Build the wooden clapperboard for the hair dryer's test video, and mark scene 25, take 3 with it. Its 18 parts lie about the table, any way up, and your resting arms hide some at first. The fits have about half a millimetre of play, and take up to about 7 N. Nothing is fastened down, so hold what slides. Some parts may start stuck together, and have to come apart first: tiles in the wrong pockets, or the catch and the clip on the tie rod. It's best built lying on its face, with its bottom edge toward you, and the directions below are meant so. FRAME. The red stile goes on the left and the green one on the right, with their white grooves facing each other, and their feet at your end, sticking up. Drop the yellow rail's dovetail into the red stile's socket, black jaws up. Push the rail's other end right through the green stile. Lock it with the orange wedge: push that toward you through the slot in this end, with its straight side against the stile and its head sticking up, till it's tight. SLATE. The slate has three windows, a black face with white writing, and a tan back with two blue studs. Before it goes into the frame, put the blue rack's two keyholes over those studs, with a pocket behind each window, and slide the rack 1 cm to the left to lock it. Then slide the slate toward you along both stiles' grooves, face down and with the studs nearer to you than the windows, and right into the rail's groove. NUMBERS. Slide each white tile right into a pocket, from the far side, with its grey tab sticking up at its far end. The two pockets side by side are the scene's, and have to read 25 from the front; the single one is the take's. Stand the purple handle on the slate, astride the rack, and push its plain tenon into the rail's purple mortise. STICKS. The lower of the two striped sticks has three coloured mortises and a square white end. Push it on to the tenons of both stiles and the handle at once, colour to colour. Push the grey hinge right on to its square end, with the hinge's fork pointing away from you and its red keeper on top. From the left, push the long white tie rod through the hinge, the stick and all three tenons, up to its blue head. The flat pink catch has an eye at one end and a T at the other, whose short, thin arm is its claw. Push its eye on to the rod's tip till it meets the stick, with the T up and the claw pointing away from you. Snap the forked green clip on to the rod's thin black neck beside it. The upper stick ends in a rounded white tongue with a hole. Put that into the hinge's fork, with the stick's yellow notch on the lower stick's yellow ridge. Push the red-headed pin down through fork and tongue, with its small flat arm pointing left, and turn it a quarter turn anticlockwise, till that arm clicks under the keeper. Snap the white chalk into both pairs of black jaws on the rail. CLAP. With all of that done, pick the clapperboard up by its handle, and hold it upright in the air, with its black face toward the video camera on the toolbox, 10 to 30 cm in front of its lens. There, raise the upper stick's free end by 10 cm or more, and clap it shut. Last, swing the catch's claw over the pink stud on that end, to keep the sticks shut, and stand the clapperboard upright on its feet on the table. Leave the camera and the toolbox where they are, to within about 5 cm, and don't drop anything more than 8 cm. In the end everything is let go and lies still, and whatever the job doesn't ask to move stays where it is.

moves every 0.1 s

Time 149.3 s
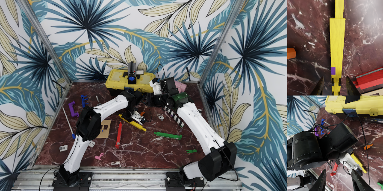C552 R506656358435565540576557530039 L484714360501600502450502414036

L461469495501480495500
L466481498500482496500
L470483502501480494500
L473484500502479492500
L479487498501483493500
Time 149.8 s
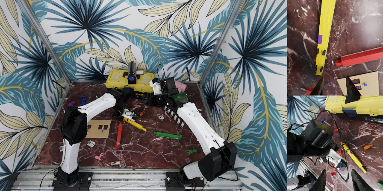C552 R506656358435565540576557530039 L469707358502600502470503405036

R494514502500495494506 L477481499502481492500
R488527504501491488506 L474479501503479491500
R483538505501487482500 L467479495502475490500
R483544504501486479500 L464476495503474490500
R486542504502485478500 L467475495504473489500
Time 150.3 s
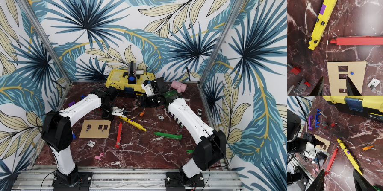C552 R499667360441574532579546540045 L455700356508599506497507400036

R488540503503484478500 L469476495503474489500
R489540503503484478500 L471478494503474490500
R489541502502483478500 L471479494502474490500
R490541501501483478500 L472480492502474490500
R490540501501482478500 L472479491502473489500
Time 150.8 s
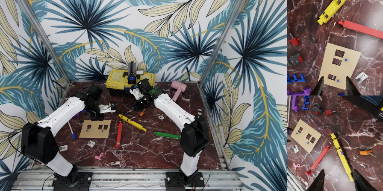C552 R491681363454586523577526558045 L441692352514598514529510405036

R491539499501482478500 L474479490502473489500
R491539499500481478500 L475479490502474489500
R492539498500481478500 L475480490502474489500
R493540498499481478500 L475481489501474489500
R495541496498481479500 L484487491500481492500
